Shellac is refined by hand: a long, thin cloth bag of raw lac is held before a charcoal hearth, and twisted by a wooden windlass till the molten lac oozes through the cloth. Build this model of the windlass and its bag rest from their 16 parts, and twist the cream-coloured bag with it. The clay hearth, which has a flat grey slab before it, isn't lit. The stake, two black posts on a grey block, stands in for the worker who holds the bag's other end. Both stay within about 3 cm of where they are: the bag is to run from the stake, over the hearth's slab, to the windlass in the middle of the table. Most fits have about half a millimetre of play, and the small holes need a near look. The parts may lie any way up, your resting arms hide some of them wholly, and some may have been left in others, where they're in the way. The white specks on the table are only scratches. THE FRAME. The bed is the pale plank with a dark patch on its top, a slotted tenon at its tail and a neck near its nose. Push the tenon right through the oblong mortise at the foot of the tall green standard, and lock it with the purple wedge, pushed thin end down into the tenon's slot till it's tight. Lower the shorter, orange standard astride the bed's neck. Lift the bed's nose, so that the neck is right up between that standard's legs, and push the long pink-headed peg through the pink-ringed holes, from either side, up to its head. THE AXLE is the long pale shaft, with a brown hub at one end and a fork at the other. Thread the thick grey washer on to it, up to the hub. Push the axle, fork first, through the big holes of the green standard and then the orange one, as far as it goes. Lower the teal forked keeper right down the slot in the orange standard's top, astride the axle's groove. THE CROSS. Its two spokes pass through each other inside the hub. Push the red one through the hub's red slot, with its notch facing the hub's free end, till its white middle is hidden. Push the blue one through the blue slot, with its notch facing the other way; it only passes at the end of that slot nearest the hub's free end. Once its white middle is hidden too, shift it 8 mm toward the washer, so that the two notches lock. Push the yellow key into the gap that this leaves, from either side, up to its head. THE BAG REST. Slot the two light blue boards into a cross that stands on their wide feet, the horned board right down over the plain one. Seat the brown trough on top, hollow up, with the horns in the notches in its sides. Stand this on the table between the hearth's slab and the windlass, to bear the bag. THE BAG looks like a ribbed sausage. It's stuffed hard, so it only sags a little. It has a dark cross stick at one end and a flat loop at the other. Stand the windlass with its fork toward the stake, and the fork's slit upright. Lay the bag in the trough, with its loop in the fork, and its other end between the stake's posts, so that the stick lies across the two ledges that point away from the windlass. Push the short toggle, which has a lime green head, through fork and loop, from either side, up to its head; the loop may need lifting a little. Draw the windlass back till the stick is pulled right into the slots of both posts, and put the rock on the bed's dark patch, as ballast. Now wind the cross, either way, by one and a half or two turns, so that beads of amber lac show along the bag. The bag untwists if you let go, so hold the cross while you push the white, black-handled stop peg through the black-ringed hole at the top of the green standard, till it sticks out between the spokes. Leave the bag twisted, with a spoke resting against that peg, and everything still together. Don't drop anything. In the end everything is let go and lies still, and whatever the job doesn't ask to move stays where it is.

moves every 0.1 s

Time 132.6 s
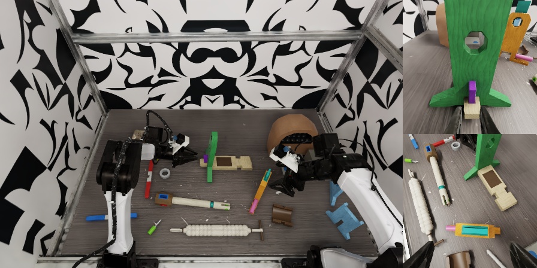C551 R562674345436572527544505589089 L494702381598521502503497400020

R509515500504505499500
R507510501504504499500
R506508501504504499500
R506506502504503499500
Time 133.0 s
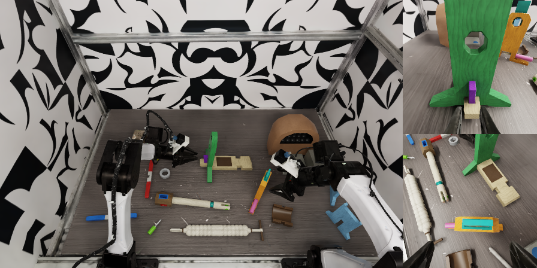C551 R563679343437572529546505588089 L494702381598521502503497400020

R507507502504503499500
R506507501504503499500
R506507500504503499500
R505504501504503499500
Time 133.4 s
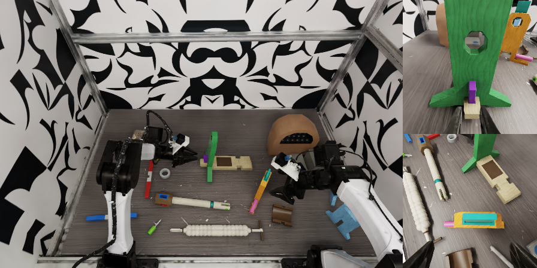C551 R564681342438572530548505588089 L494702381598521502503497400020

R505501503504503499500
R504500504503502499500
R504500504503502499500
R504500504502502499500
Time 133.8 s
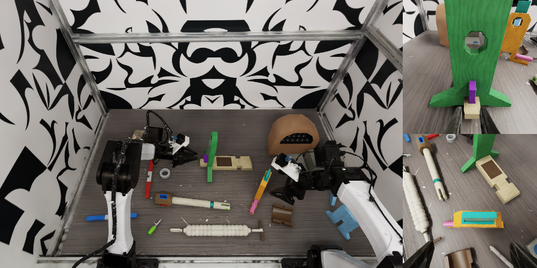C551 R564681342438572531548504588089 L494702381598521502503497400020

R503500504502502499500
R503500503
R502500501
hold
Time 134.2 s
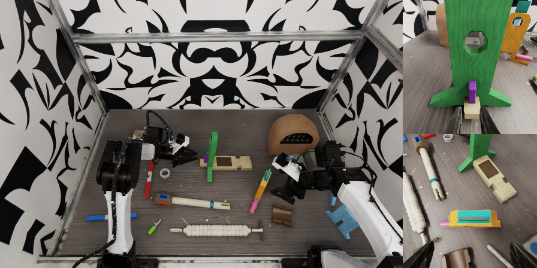C551 R565681343439572533549502587089 L494702381598521502503497400020

hold
hold
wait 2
R496504502
R491508504501499500500
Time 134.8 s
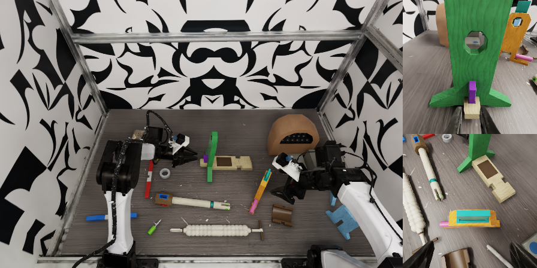C551 R565682343439572534550502587089 L494702381598521502503497400020

R487513507
R486514509
R488513511
R490510512502500500500
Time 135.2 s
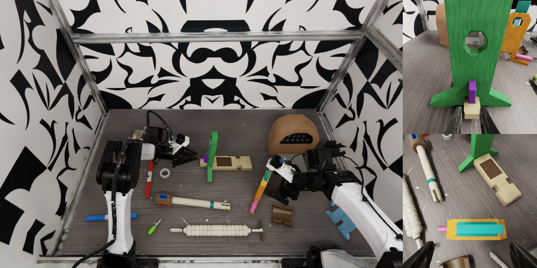C551 R561686345439572533549502587089 L494702381598521502503497400020

R491507511
R492506509
R492506508
R492507506
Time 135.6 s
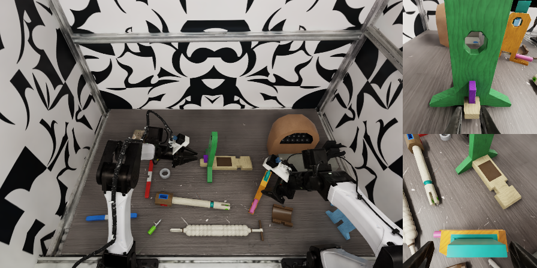C551 R559688347439572534549500587089 L494702381598521502503497400020

R492508506
R494507505
R496504505
R497502503
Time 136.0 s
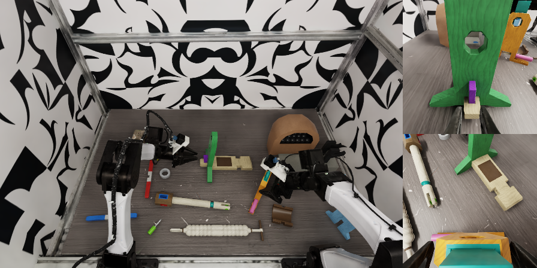C551 R558690348439572535550500587089 L494702381598521502503497400020

R497502502
R497502501
R497502501
R498502500
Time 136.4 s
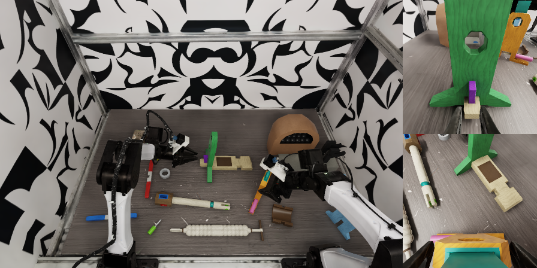C551 R558690348439571534549500587089 L494702381598521502503497400020

hold
hold
hold
R499500500500500500465
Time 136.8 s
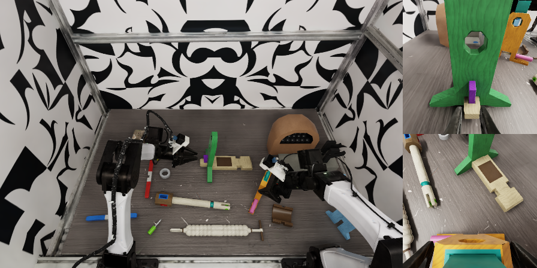C551 R558690348439572534549500587081 L494702381598521502503497400020

R500500500500500500465
R500500500500500500481
R500500500500500500487
R500500500500500500487
R500500500500500500487
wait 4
R500492500 L502498494500497501500
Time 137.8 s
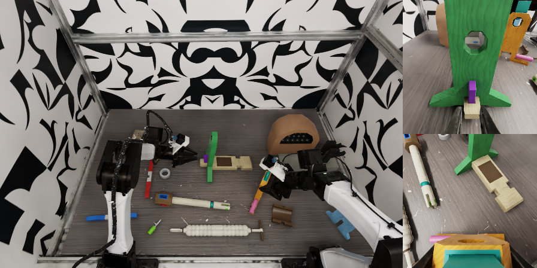C551 R557690348439572534549500587068 L494702381598521502503496400020

R500484500 L504496487499494501500
R503473509501499501490 L504490480498488501500
R506462519503497502490 L506474481503483501500
R505462522505496502490 L506464492508484500500
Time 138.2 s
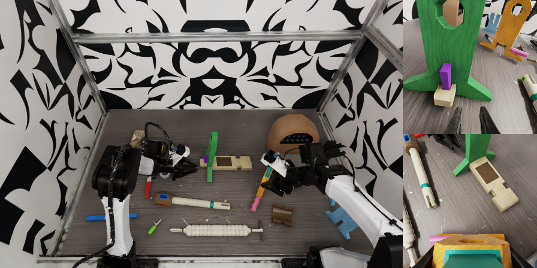C551 R559685351440573534550500587068 L495706369596525509513484402020

R506469528506493504490 L506462499509483500500
R505479530506489506490 L504466501508481500500
R506483538507487507490 L503470493506480500500
R506481542509486508490 L504470491505480500500
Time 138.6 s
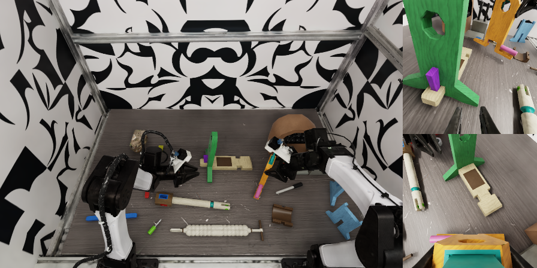C551 R563683362437571531545501589068 L496702363593528523528483406020

R504476542511485508490 L504469494506479499500
R504474541512485509490 L503469495506478499500
R504475540512485509490 L503471495505478499500
R504477539511485509490 L504472497505478499500
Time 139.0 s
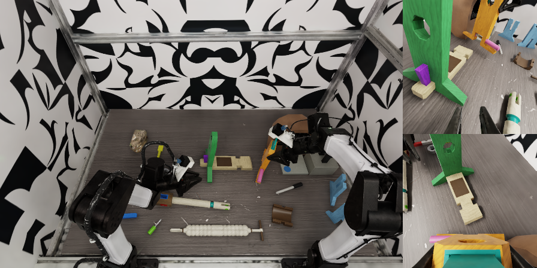C551 R566681378431566529536496593068 L498699355588531537544482412020

R504478538510485509490 L504473498505477499500
R492478535507481508490 L506475498503475499500
R480479531505478507490 L508475497502472499500
R477481518503481506490 L505477503502476498500
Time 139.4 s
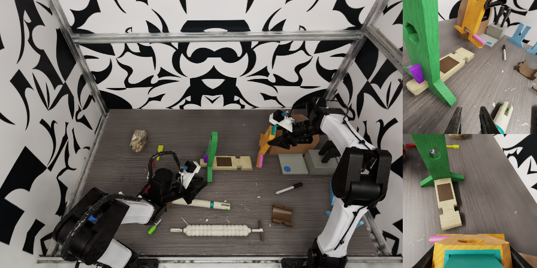C551 R566678394426563524522489597068 L504695349580533550557483420020

R467486496499483505490 L502482506501476498500
R459489478495485503490 L500488509500475499500
R454489474493486501490 L504488506499475499500
R464490481495489501490 L503485505501480498500
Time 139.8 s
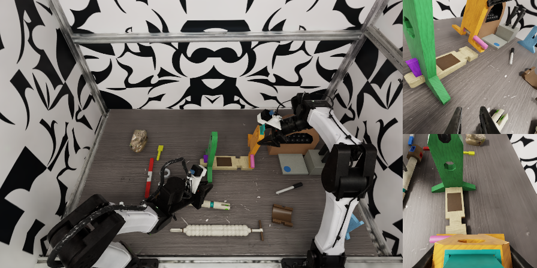C551 R553677391423564510506492600068 L508696346570538560570481431020

R468493483495491499490 L504482511502479497500
R469497482494492497490 L509478514503478496500
R465498481493492496490 L516476514503477496500
R473496484494494497490 L512479513503481496500
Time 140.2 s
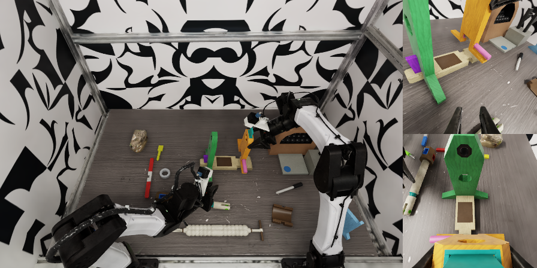C551 R542678386426567500496496600068 L513695346561539569579481441020

R485495490495498499490 L514485516501477497509
R498494495497501500490 L521488516499473497509
R504494500498502501490 L533488517498470497508
R503493500 L536488517498468497500
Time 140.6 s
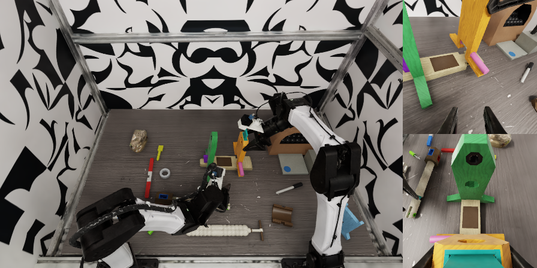C551 R539678384427568497494499600068 L524695348547543577588480458031

R503493499 L517489517500473497500
R502493499 L511492516500474499500
R500493499 L508494513500475500500
R498493499 L516492513500477499500
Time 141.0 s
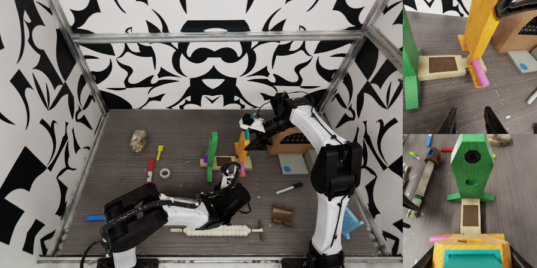C551 R541678384427568497496500600068 L532696352529546584595480478032

R498495499 L511490507501483499500
R498496499 L504491506501484499500
R498497499 L502492507501485500500
R498497500 L507491507502487500500
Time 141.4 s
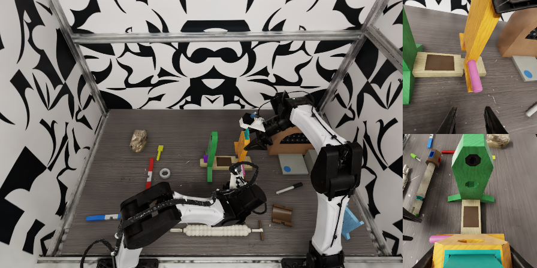C551 R540677384426567497495500600068 L536697353519549585597480490032

R499498500 L507490505502488499500
L504490504502489500500
L504490504503490500500
L504490504503491500500
